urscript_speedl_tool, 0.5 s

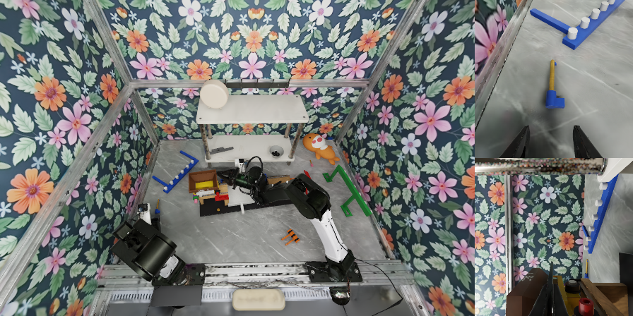R -81 764 521, -94 -1 34, 0 100 1, 5. L -386 872 345, -9 58 81, 99 -1 12, 44. Camera 908, 0 78 63, 100 0 0

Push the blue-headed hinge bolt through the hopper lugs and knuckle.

speedl(in_tool([0.000, 0.000, 0.000, 0.00, 0.00, 0.00]), a=5) # right
rq_move(255) # right
speedl(in_tool([0.000, 0.000, 0.000, 0.01, 0.00, 0.00]), a=5) # left
rq_move(133) # left
